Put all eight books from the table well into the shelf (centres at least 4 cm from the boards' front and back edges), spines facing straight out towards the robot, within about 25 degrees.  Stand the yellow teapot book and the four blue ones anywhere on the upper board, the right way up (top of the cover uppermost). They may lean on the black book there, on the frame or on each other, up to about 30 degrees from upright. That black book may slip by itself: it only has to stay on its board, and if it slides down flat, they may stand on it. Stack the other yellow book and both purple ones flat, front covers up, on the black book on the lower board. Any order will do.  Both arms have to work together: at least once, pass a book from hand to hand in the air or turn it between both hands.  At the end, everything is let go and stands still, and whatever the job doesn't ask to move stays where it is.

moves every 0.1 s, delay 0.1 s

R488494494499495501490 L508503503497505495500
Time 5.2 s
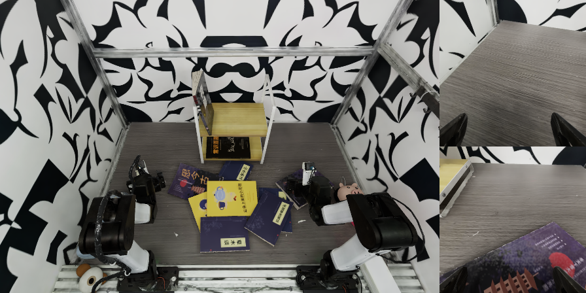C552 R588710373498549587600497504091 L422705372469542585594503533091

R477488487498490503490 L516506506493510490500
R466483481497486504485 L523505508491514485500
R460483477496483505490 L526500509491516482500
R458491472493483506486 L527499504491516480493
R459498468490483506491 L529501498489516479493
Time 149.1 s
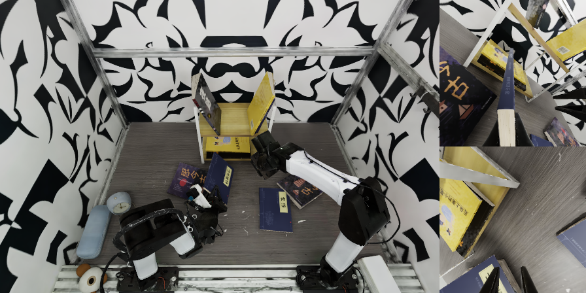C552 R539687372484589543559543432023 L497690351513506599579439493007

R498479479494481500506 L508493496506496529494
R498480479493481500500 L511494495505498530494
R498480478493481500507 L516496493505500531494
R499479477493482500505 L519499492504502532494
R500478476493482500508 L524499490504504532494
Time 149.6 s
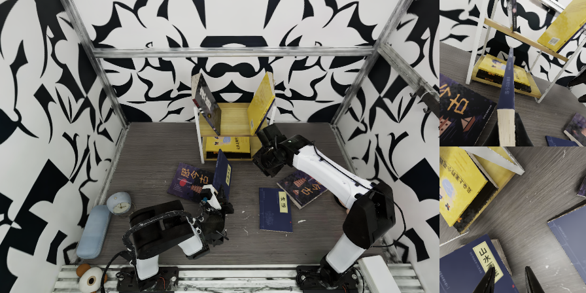C552 R539679366478592533572538443033 L504687349511501599594467490007

R499477475493482501506 L527497489504505532494
R500477475492481501508 L531497487505507532494
R501477473492481501505 L533499486505508533494
R501478473492482500508 L532501485505508532494
R501483474492484500506 L529502486504508529494
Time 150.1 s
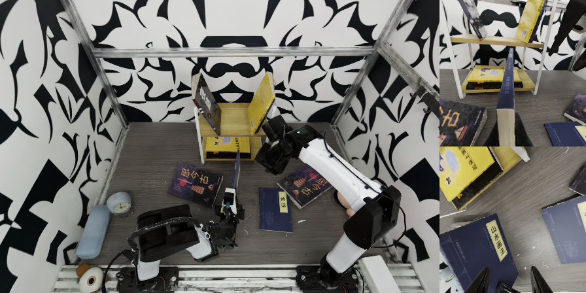C552 R539670361473593524582535455044 L515682344518497598598496482007

R500487476493486500500 L524503488503507526494
R500495482493490500500 L515506492502505520494
R499497484494492501506 L512506493502504517494
R498497486495492501506 L512505493502504515494
R498496488495493501500 L513505493502505513494
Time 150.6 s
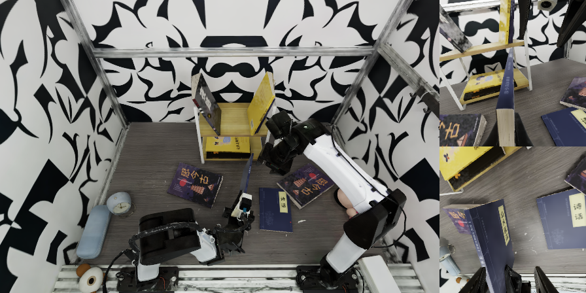C552 R540664354472595516588532464053 L523681340525497597595519476007

R497494489496493502500 L512505494501505512494
R497495490496494502500 L511506494501504512494
R497498491496494502500 L511506494501505511494
R497498491496495502500 L512505494501505510494
R497497492496495502500 L511505494501505510494
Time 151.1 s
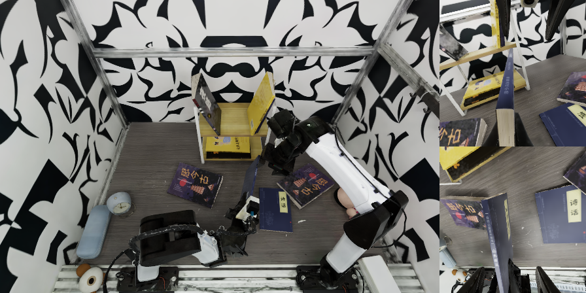C552 R541662352471595513590531468053 L526680338527497596593527475007

R496498494497496502500 L509506496500504508494
R496500495497497502500 L507506497500504507494
R496503497497498502500 L505507498500504506494
R495503497497498502500 L505507498500503505494
R495503498497498502500 L505507498499503504494
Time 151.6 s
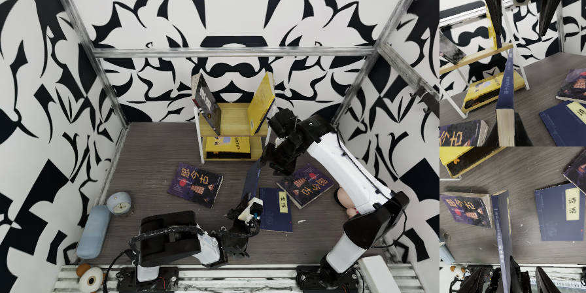C552 R541660350471595512590531470053 L527680337528497596591532474007

R495503498497498502500 L505507498499504504494
R496503498497499501500 L504505498499503503494
R497503500 L503504499500503502494
R498503500 L501502499
hold
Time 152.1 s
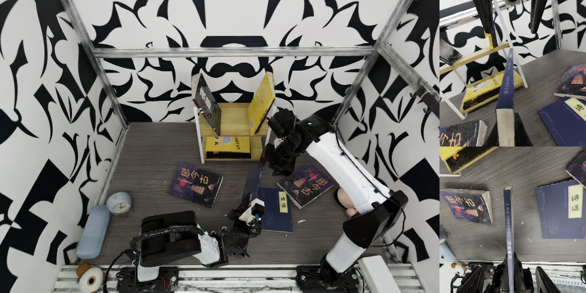C552 R540661350470595509590531470053 L529681337531498595589534471007

hold
L498501500
L498502500
L498501500
hold
hold
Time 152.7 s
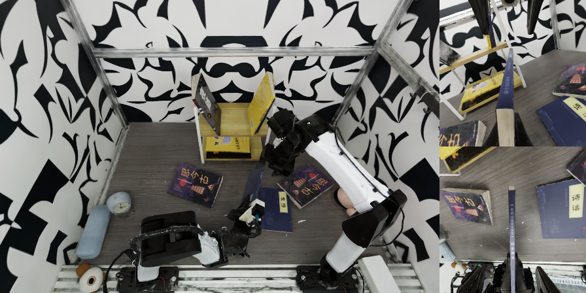C552 R540661350470595508590531470053 L529681337532498595589535471007

hold
hold
R497512502
R494522502500500501500
R493527503
R492523504
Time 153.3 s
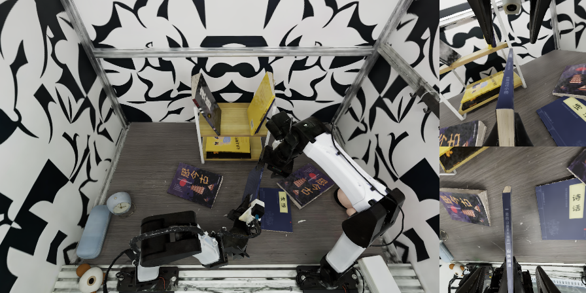C552 R540668350472596505591528469053 L529681337532498595589534471007

R490513506504501503500
R489510505504500503500
R490508503504500503500
R492507502504500502500
R494505501503500502500
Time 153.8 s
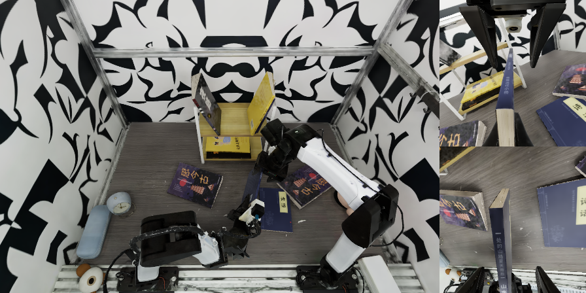C552 R538674351471595506590530470053 L529681337532498595589534471007

R495503501503500502500
R495504501503501502500
R495506500
R495504500
R496500500
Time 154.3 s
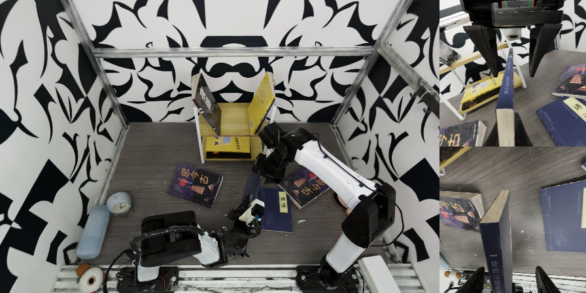C552 R536677352470595507590530469053 L529681337532498595589534471007

R497498500
R498498499502500501460
R499498498502500501460
R499498498502500500466
R499497498502500500486
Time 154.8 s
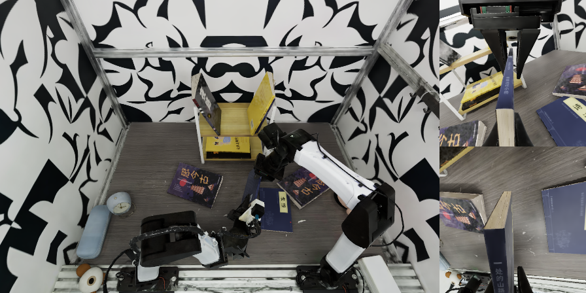C552 R535677352469595508590532470007 L529681336532498595589534470007

R501497498501500500494
R501498498500501500494
R501499498499501500494 L500502500
R501499498 L500502500
R501499498 L500502500
R501499498 L500502501
R501500498 L500502501
R501500498 L500502500
L501502500
L501502500
L500502500
L500502500
L500502500
L500502500
L500502500
L500502500
L500502500
L500502500
L500502501499500502528
L500502501499500502528
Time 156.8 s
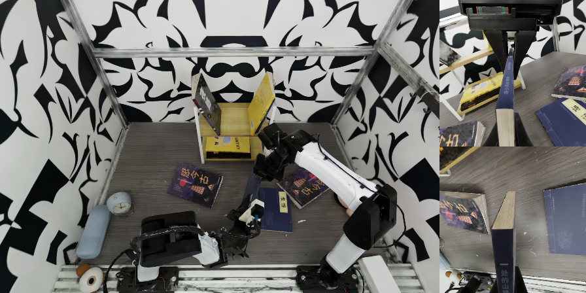C552 R536677352469595509590532469007 L529681336532498595589535470013

L500500500500500500521
R498499504503496501494 L501492499501500494500
R498499504503496501494 L501490499501500492500
R498499504503496501494 L500490500501500492500
R498499504503497501494 L500492501500500493500
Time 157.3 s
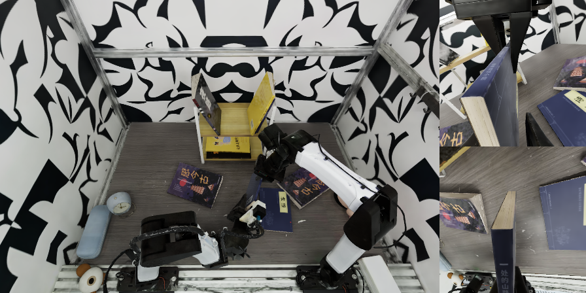C552 R536677351470595508589531467007 L529683336532500595587539471034

R498500503502497501494 L499494495500500495500
R499500502 L497496488500500496500
L492498475
L487500464
L482500458
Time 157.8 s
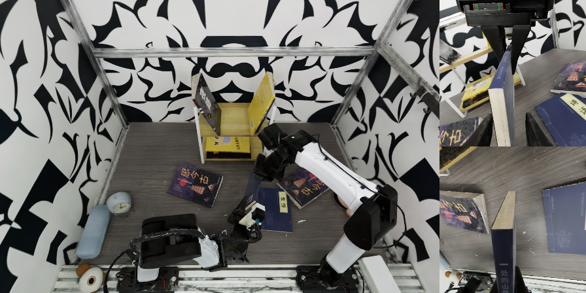C552 R536677352469595509590532471007 L528682330533499594588536469034

L484497472
R498491504507499500494 L488496487500497499500
R497482507515496500494 L491497498
R496472510523495501494 L493499501
R496466512527494501494 L495499501
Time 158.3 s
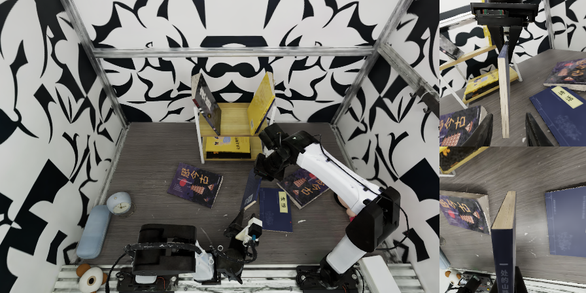C552 R535673352467593517590536476007 L526682322533498595589534470034

R496464516528495500494 L496499500
R496464519529496499494 L497500500
R496463522529497499494 L498501500
R497461522530497499494
R497455524531498500494
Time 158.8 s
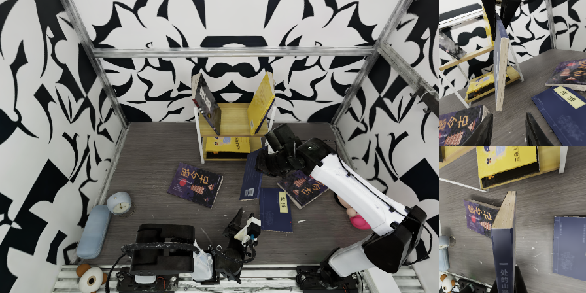C552 R534659354463583542591542497007 L525681322532498595589534471034

R496451526532499500494
R496448528532500500494
R496448531531502499494
R496458527525502499494
R495455529524503499494
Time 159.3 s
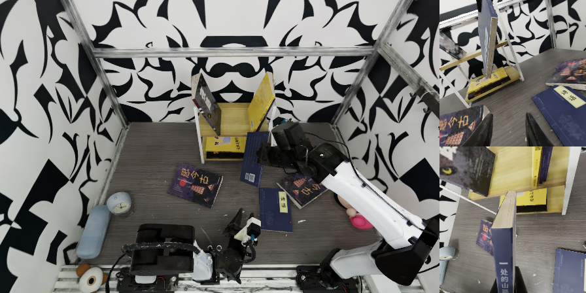C552 R533647360462568563591540512007 L525681322532498595589534471034

R495449532526503500494
R494449531525504501494
R492450538525505500494
R490452542525505499494
R490457542523505498494
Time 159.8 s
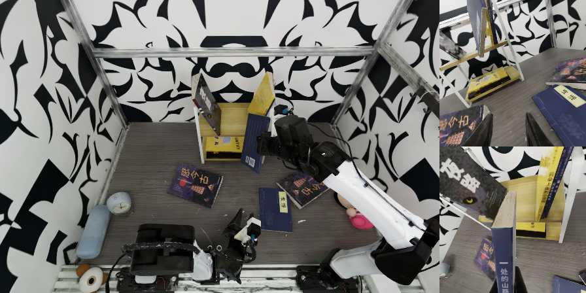C552 R532634369465552578592532521007 L525682322532498595589535471034

R489462546524507497494
R490463550525509497494
R491465548523509498494
R489470550525512498494
R489473548526513499494
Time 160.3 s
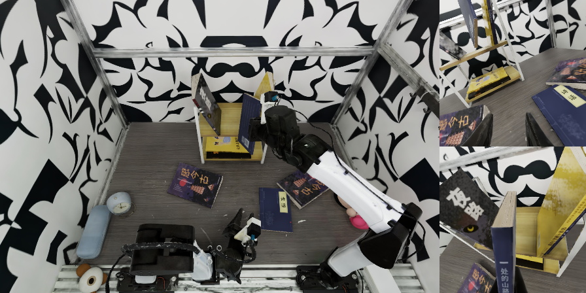C552 R527630383472538588595519523007 L525682322532498595589535471034

R491474540523512501494
R491482533523514502494
R491488526522514503494
R491494522521514504494
R493500516517514505494
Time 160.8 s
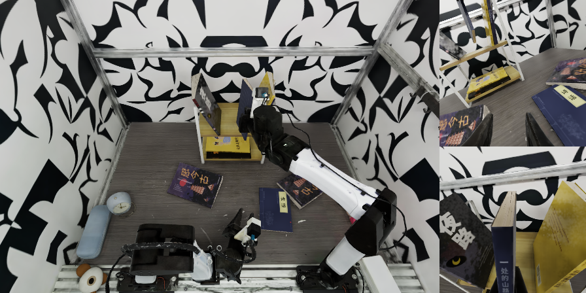C552 R524628393482519596598512516007 L525682322532498595589535471034

R498499510515513506494
R500495504513511507494
R501493502513510507494
R500495502511510507494
R499499502510509507494
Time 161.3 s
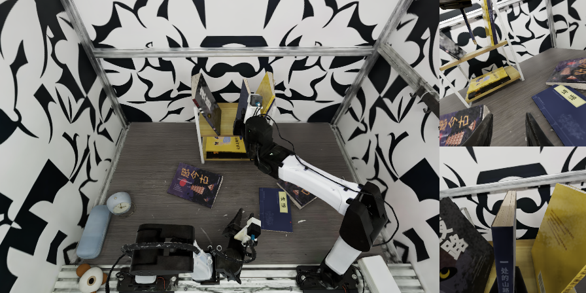C552 R523631395492507599599512507007 L524682322532498595589535471034

R498503502509509506494
R499503502507507505494
R499501503506505505494
R499498503504504505494
R499498503504503504494
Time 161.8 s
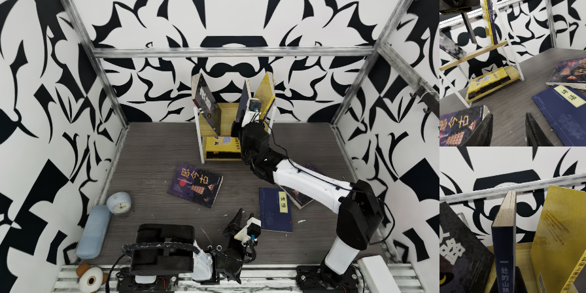C552 R523632394497501600599514503007 L524682322532498595589535471034

R498500503503503504494
R498500503503503503494
R497502503502502503494
R498500502
R499498500
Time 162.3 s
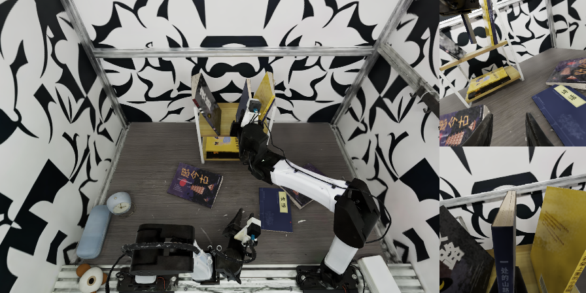C552 R522633395500499600599516501007 L524682322532498595589535471034

R500496500
R500497500
R500498500
hold
hold
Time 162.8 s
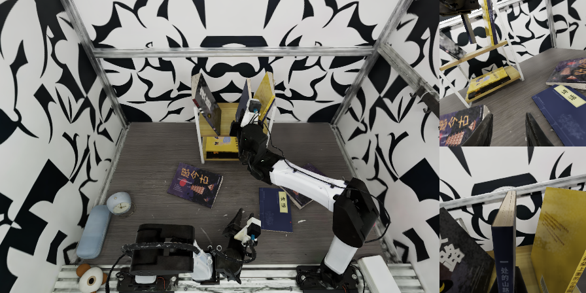C552 R522632395500498600599517500007 L524682322532498595589535471034

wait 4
R502501508
R504504516
R506506523
R506510527
R507510527
R505508524
R505505519
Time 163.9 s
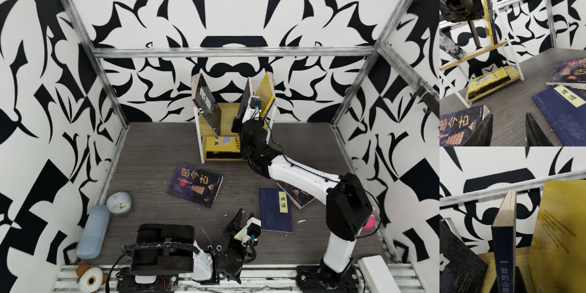C552 R525637404502499600599516498007 L524682322532498595589535471034

R506503515
R508502511
R509503508
R510507506
R510511504
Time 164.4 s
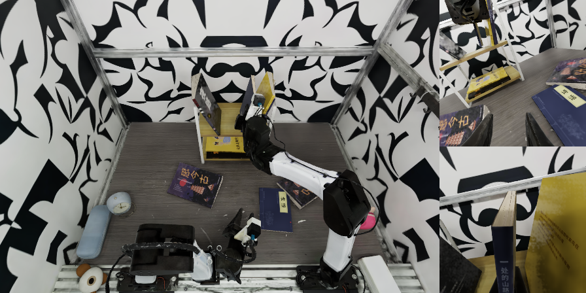C552 R528637407501498600599517499007 L524682322532498595589535471034

R511514502
R510511501
R510506501
R510505500
R512506500
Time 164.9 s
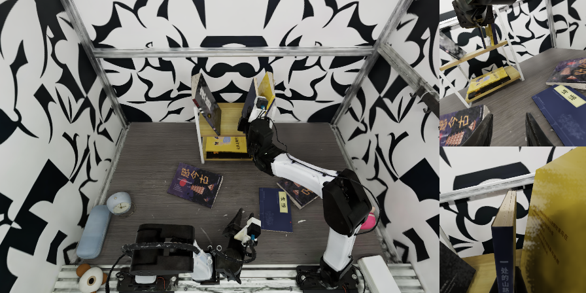C552 R531641409500498600598518500007 L524682322532498595589535471034

R512507499
R511508499
R509508499498500497494
R508508499497500497494
R508508499497500497494
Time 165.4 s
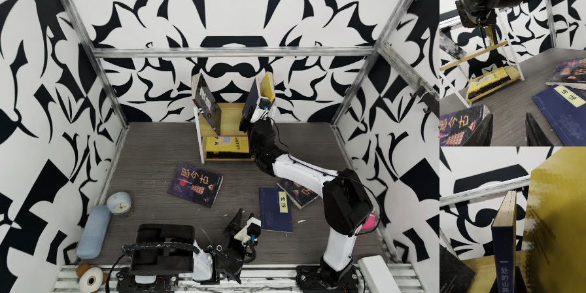C552 R532641409500496600598520501007 L524682322532498595589535471034

R508508499497500497494
R508508499497500497494
R507508499497501497494
R504507499497501496494
R502507500497501497494
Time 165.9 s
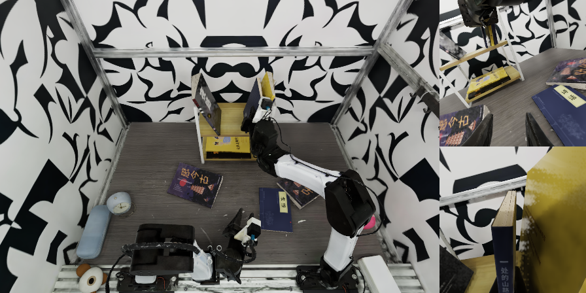C552 R533641408499496600598520502007 L524682322532498595589535471034

R501507500498501497494
R501507501498501497494
R501507501498501498494
R501507501498501498494
R501507501498501498494
R501506501
R501506501
R501506501
R501506501
R500503501498501498517
R499500501498501498517
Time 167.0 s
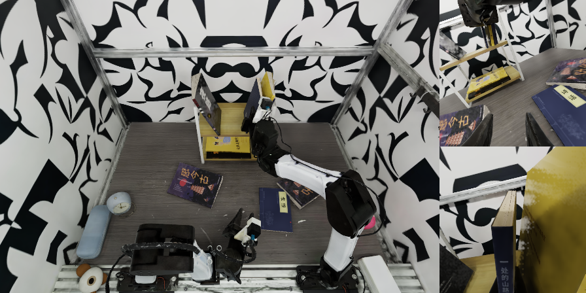C552 R533641408499497600598519502008 L524682322532498595589535471034

R499499500499501499514
R503494502
R504490491502502504500
R503490480503502504500
R503489470503502505500
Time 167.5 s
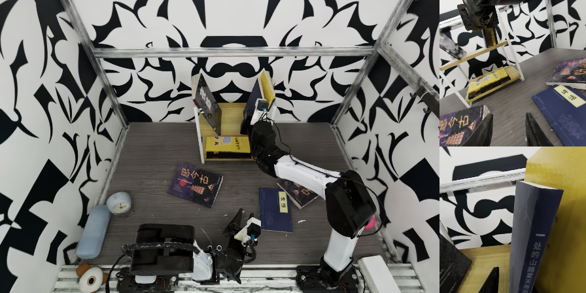C552 R532645407498502600599512502022 L524682322532498595589535471034

R502482467505502507500
R501475470507501509500
R500471479509501510500
R498470482509500510500
R496470483509499510500
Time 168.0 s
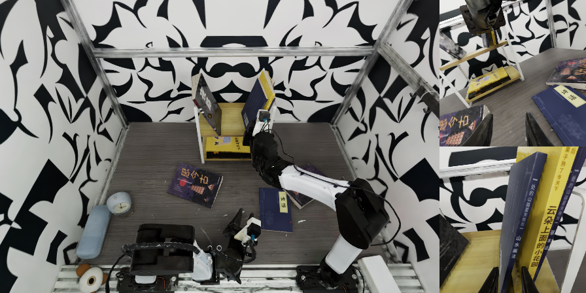C552 R535649397501506600600508498023 L524682322532498595589535471034

R495469482510499511500
R493467483510498512500
R493466485510498512500
R493466486510498512500
R493467486510498512500
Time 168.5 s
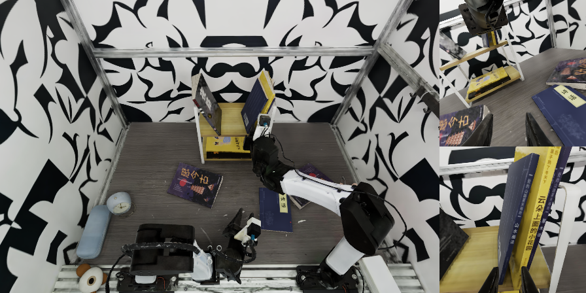C552 R535649392503507600600507497023 L524682322532498595589535471034

R493468486510497512500
R493469489510497512500
R493468492510497512500
R492467494510497513500
R492467494510497513500
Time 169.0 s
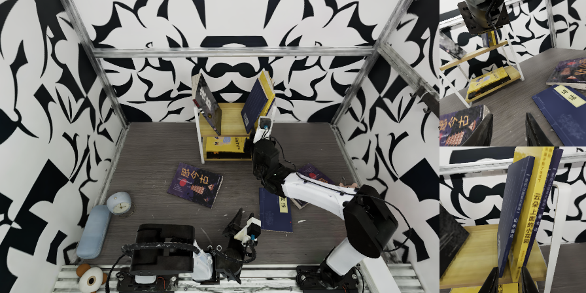C552 R535650390503507600600506497023 L524682322532498595589535471034

R492467494510497513500
R492467495510497513500
R493469496510497512500
R496474498508498510500
R497481500506499508500
R497487500504499505500
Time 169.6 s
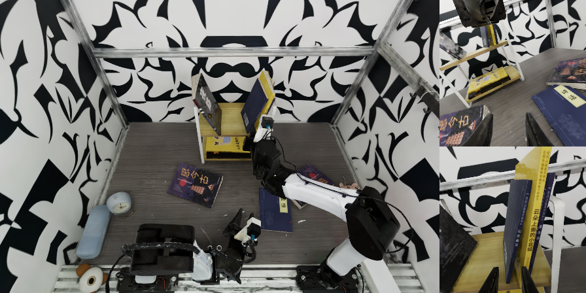C552 R534644389501500600599514499023 L524682322532498595589535471034

R497491501503499503500
R498495501
hold
R499502501
R499503501
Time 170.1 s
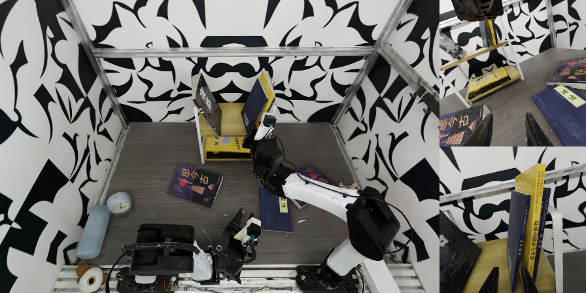C552 R534640389501497600598518500023 L524682322532498595589535471034

R499503501
R499503501
R499503501
R499503501
R500503501
R500503500
R500503500
R512513501494498499500 L509503500500501505500
R524522501489497500500 L518506500501503510500
R534530499484495501500 L526509500501504514500
R529525498487497501500 L523510500501503513500
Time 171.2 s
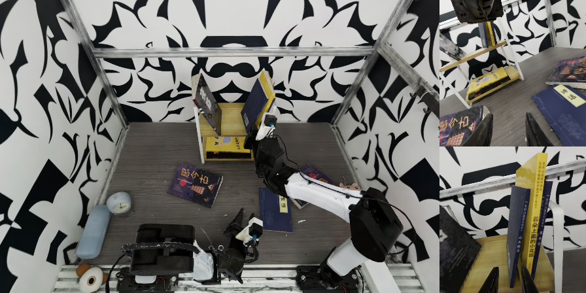C552 R536643389498502600598518502023 L526681322532499595588537470034

R526530497486495502496 L524516501500504516500
R525537497484494501500 L526520501500505519500
R531544496481493501500 L530520502500506521500
R525533496485495501500 L524518501500505517500
R523532494485494502500 L523520502500505518500
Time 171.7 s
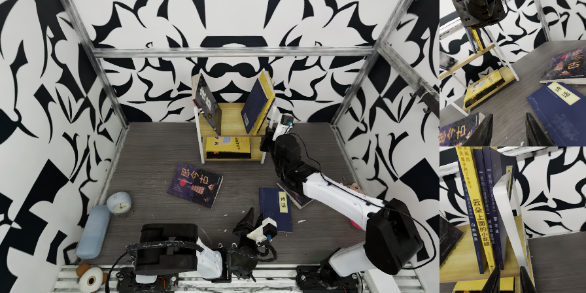C552 R552651391495519598598520501020 L535683323536503593580550468034

R524535494484493502500 L525521504500505520500
R531541493481492502500 L530521505500506521500
R537542494480493502495 L531521507499507522506
R533542492480492503495 L530522508499507523506
R529542491480491503500 L529524510499507523500
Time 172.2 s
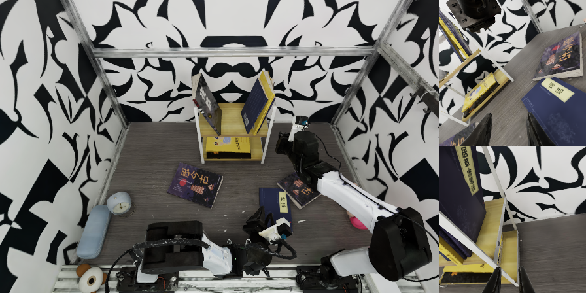C552 R565661391488537592597524503015 L544686325539510592568564464039

R529543490480491503500 L530525512499507523500
R529542490480490502500 L530525512499508523500
R529542491480490502500 L529524513498508523500
R528542493480489502495 L529523513498508523500
R527540494480489502495 L529523513498508523500
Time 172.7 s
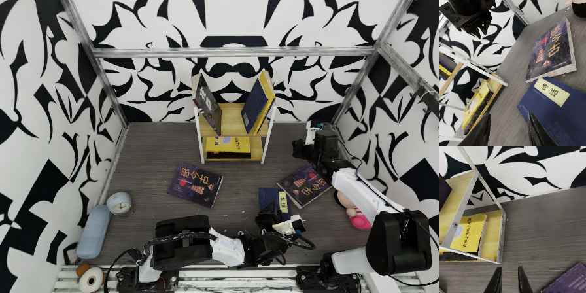C552 R578672390481554582596528503014 L554689331541518589552576460039

R527537494481489503500 L528525513498508523500
R527536493481489503500 L526527512498508523500
R527536492481489503500 L525527511498508523500
R527537491481489503500 L525526510498508523500
R527537490480489503500 L525526507498508522506
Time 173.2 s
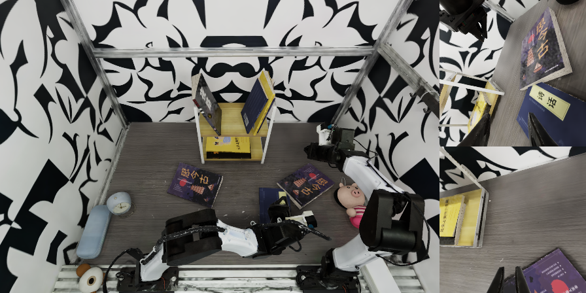C552 R593684391474570567595532504011 L564693337542528586531585457039

R528537489480489504500 L524525506499508522506
R528537488480490504500 L522527504499508522500
R527538486480490504500 L520527503499507523500
R526538484479490504500 L519527502498507523500
R525536484479490505500 L517527501498507522500
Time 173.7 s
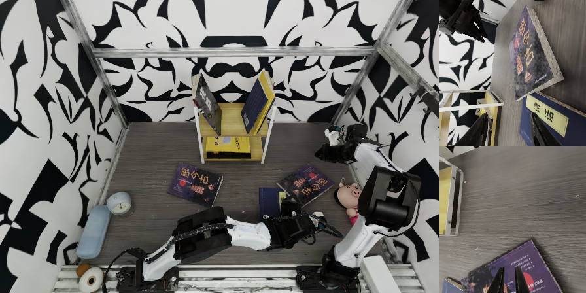C552 R610696392467582547594535504011 L574697339542538582506589456045

R524538483480491505490 L516530500498507522500
R521539481480491506490 L514533499499507522500
R512534479483492506500 L510532499499505519500
R505533480486494505500 L507534500499504516500
R499531480488495505500 L506533502498503513500
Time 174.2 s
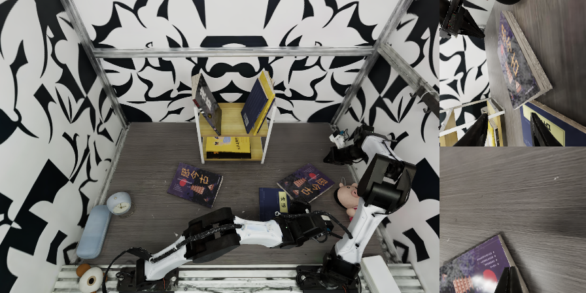C552 R620708392463588530593537505000 L579703340539546580486589456045

R499529484491496504500 L507531502498503510500
R499528487492498503500 L505530503498502508500
R498525487494499503500 L503527504499502506500
R498523488495499503500 L503525504499501504500
R497523487494499503500 L503521503
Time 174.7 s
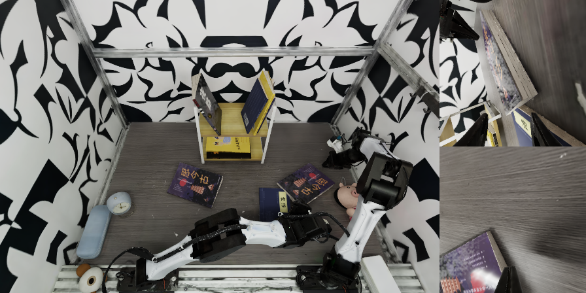C552 R620713391461588526592539507000 L580709341536549579478587456045

R496524486494500503500 L504520502
R496524485494500503500 L505518501
R496524485493500503500 L505519501
R497523486494500503500 L505520501
R497521487494500503500 L504518501
